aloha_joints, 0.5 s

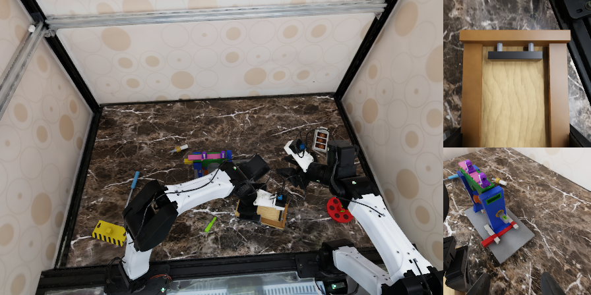R joints 6 55 41 -26 -35 -27, 273 -180 201, 56 64 -52, 75 -66 0, 47. L joints -59 113 84 -43 24 48, 171 -102 85, -19 -45 -87, -94 35 3, 80. Camera -113 46 927, 54 -4 -84, -7 -100 0
[-1.024, 1.969, 1.468, -0.757, 0.424, 0.832, 0.85, 0.101, 0.966, 0.723, -0.460, -0.614, -0.469, 0.50]

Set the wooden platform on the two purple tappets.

[-0.784, 1.884, 1.776, -1.268, 0.478, 0.910, 0.41, 0.101, 0.966, 0.723, -0.460, -0.614, -0.469, 0.50]
